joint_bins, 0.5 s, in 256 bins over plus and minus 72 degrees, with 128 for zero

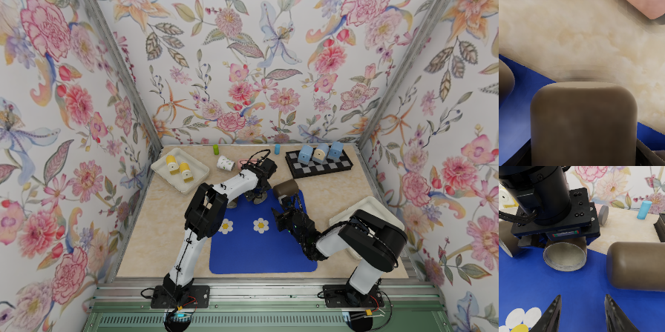R joints 45 99 21 60 16 5, 314 -59 72, 84 45 -30, 47 -88 -1, 40. L joints -38 130 104 -49 -15 -67, 420 32 38, 37 4 -93, 48 -86 16, 75. Camera -130 53 883, 64 1 -77, 0 -100 -1

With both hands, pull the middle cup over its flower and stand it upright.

128 128 128 128 128 128 109 131 128 128 127 135 154 190
